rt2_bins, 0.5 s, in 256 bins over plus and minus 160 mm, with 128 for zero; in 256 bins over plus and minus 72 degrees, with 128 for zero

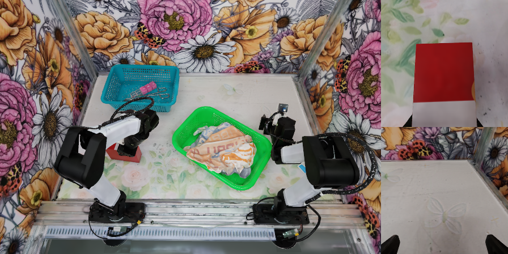R 384 -338 99, 92 -21 -33, -19 -98 7, 92. L 237 314 77, 8 58 -81, 99 -14 -1, 41. Camera -183 27 888, 55 1 -84, 1 -100 0

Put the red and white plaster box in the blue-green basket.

0 128 128 128 128 128 128 0 131 131 162 127 136 118 145
